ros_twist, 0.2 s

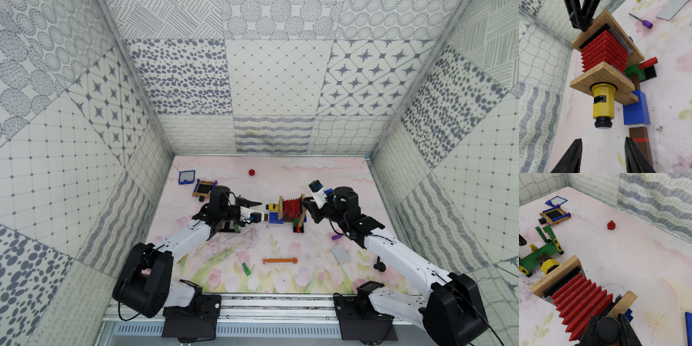R 328 -113 197, 64 58 -51, 67 -74 0, 17. L 310 73 165, 36 -84 -42, -75 2 -67, 40. Camera -95 65 906, 62 1 -78, 1 -100 0

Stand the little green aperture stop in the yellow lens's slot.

right_twist: {linear: {x: 0.000, y: 0.000, z: 0.000}, angular: {x: 0.00, y: 0.00, z: 0.00}}
right_gripper: {position: 0.000}
left_twist: {linear: {x: -0.083, y: -0.040, z: 0.026}, angular: {x: -0.19, y: 1.20, z: 0.45}}
left_gripper: {position: 0.040}
